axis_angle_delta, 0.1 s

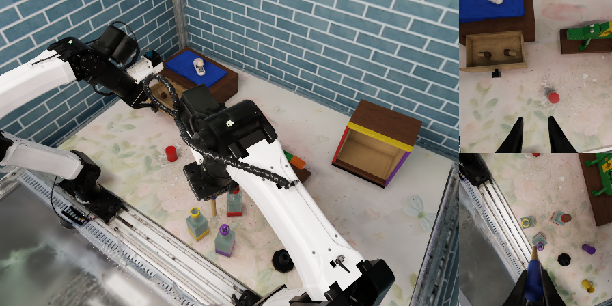R 93 -77 287, 12 28 -95, 89 -45 -2, 17. L 253 267 214, 51 -9 -86, -19 -98 0, 30. Camera -164 -296 817, 51 35 -78, 57 -82 0

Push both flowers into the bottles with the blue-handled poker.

right position: 0.3 -2.6 -1.5; rotation: 0.13 -0.27 -0.95 3.4; gripper: 0.3
left position: 0.0 0.0 0.0; rotation: -0.35 -0.04 -0.94 0.1; gripper: 3.0
